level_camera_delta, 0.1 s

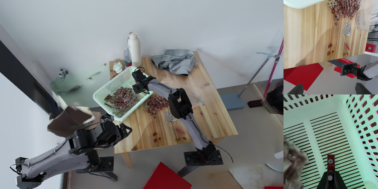R -44 955 679, -25 86 45, 88 1 47, 11. L -101 788 282, 57 71 40, 69 -69 22, 79. Camera 976, -2 84 55, 100 2 0

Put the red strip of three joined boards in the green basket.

R490492514509502503495 L514474505505501488501
